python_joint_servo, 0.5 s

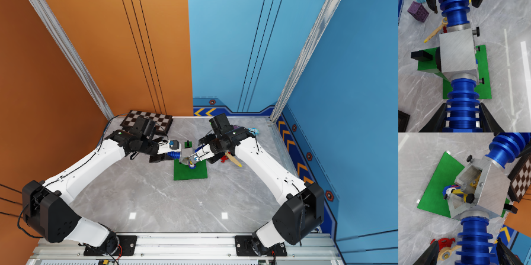R joints 27 91 85 -52 -16 -95, 331 -80 203, 31 48 -82, 70 47 54, 69. L joints -25 90 81 -48 28 61, 322 69 193, 20 -60 -77, -97 0 -24, 39. Camera -54 -64 796, 64 1 -77, 0 -100 -1
right.servo_j([0.480, 1.583, 1.486, -0.904, -0.283, -1.666])
right.gripper.move(0.069)
left.servo_j([-0.437, 1.572, 1.413, -0.846, 0.482, 1.071])
left.gripper.move(0.039)

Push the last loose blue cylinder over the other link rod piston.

right.servo_j([0.474, 1.576, 1.509, -0.942, -0.289, -1.671])
left.servo_j([-0.439, 1.563, 1.400, -0.827, 0.489, 1.063])
left.gripper.move(0.000)
